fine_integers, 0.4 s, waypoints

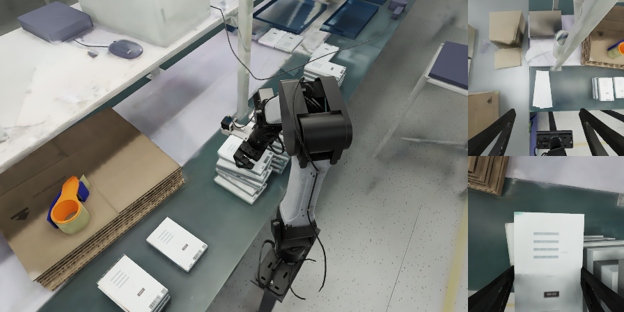R 254 -518 120, 39 -2 -92, 10 -99 7, 93. L 275 357 422, 50 -2 -87, -2 -100 1, 94. Camera -44 -4 834, 35 -53 -77, -82 -57 1
25436,-51779,12031,30306,1710,6169,9346,27531,35695,42248,30233,-235,8065,9446

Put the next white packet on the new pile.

25297,-51630,11968,30450,1661,6062,9460,27525,35687,42255,30231,-237,8066,9460
